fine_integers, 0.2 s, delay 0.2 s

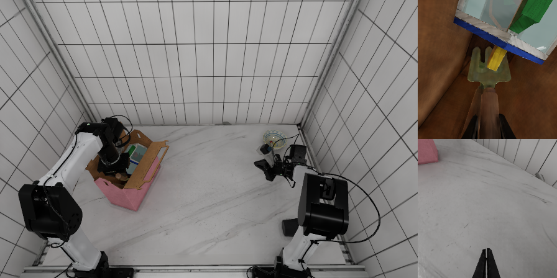R 410 -266 108, 54 68 -50, 79 -61 3, 0. L 319 277 180, 2 3 -100, 17 -99 -3, 23. Camera -130 -64 898, 66 1 -75, 0 -100 -1
40998,-26633,10763,-21489,-10797,-12609,0,31879,27742,18000,-30977,-2611,-343,2251

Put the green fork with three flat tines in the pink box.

40995,-26616,10748,-21486,-10775,-12601,0,30981,27722,16681,-30788,-2921,-1116,60
